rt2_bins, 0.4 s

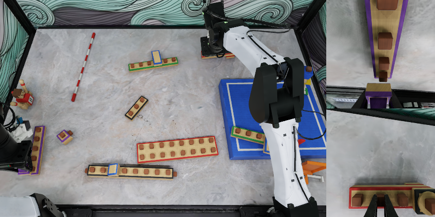R 597 -186 40, 50 -13 -85, 2 -99 16, 13. L 141 412 52, -29 -3 -96, 10 -100 0, 31. Camera -3 7 717, 45 0 -89, 0 -100 0

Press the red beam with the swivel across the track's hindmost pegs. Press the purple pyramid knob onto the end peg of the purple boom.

0 128 128 128 128 128 128 255 128 128 128 128 128 128 207
